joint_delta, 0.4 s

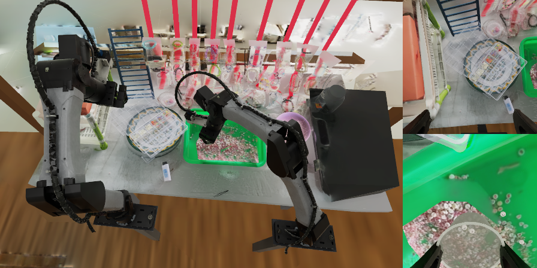R joints 46 135 117 -65 -3 -25, 331 45 45, 4 12 -99, 94 -33 0, 65. L joints 12 78 99 -83 5 12, 283 356 302, 46 0 -89, -2 -100 -2, 93. Camera -125 49 871, 48 3 -87, 10 -99 2

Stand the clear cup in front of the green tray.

R503497591405503506499
